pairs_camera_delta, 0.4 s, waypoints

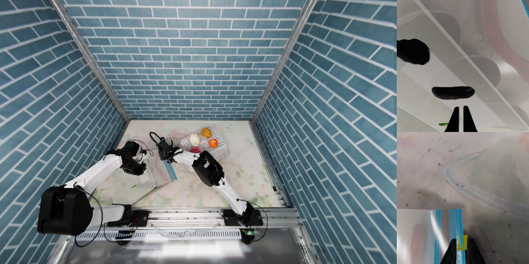R -251 153 893, -45 9 89, 84 -29 46, 15. L -350 250 741, 5 59 80, 99 10 -13, 6. Camera 801, 1 -64 -77

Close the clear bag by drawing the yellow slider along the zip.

R: position x=-11 y=-12 z=+5 rotation rx=-0.2 ry=-0.6 rz=-0.2 grip=-6 | L: position x=-4 y=+18 z=+9 rotation rx=-2.0 ry=-0.7 rz=+0.7 grip=-1
